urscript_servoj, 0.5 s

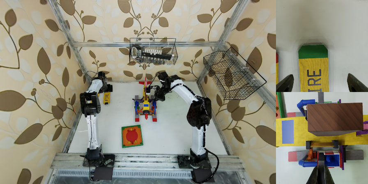R joints 22 120 111 -69 -24 -62, 390 -69 160, 2 46 -89, 100 -4 0, 9. L joints 6 140 122 -51 2 -3, 563 353 57, 36 1 -93, 12 -99 4, 84. Camera -124 31 871, 64 3 -77, 2 -100 -2
servoj([0.3890, 2.0883, 1.9366, -1.1986, -0.4263, -1.0796]) # right
rq_move(231) # right
servoj([0.1003, 2.4394, 2.1246, -0.8878, 0.0346, -0.0508]) # left
rq_move(29) # left

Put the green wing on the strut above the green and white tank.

servoj([0.3884, 2.0922, 1.9344, -1.1924, -0.4277, -1.0787]) # right
rq_move(255) # right
servoj([0.1122, 2.4422, 2.1221, -0.9141, 0.0013, -0.0539]) # left
